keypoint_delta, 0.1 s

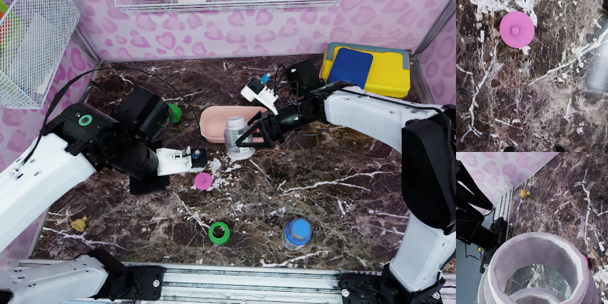R -10 535 315, -93 29 -22, 4 68 73, 66. L -183 524 218, 8 99 13, 13 12 -98, 25. Camera 699, -7 88 46, 100 8 0

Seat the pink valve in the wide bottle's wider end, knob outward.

R502531478504534528492458481 L500500500501501496499500504
